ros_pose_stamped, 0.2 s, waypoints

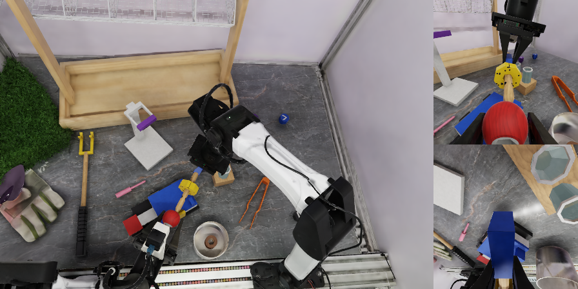R 282 -62 135, -3 26 -96, -46 -86 -22, 18. L 143 17 133, 89 -45 -9, -45 -89 -2, 43. Camera 5 -6 865, 42 -13 -90, -6 -99 11
right_pose: {position: {x: 0.2818, y: -0.0616, z: 0.1348}, orientation: {x: -0.963, y: 0.235, z: 0.044, w: 0.126}}
right_gripper: {position: 0.0175}
left_pose: {position: {x: 0.1429, y: 0.0170, z: 0.1329}, orientation: {x: 0.717, y: -0.178, z: 0.658, w: 0.148}}
left_gripper: {position: 0.0431}

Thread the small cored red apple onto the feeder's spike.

right_pose: {position: {x: 0.2810, y: -0.0613, z: 0.1347}, orientation: {x: -0.962, y: 0.236, z: 0.046, w: 0.126}}
right_gripper: {position: 0.0000}
left_pose: {position: {x: 0.1490, y: 0.0080, z: 0.1358}, orientation: {x: 0.712, y: -0.181, z: 0.659, w: 0.160}}
left_gripper: {position: 0.0372}
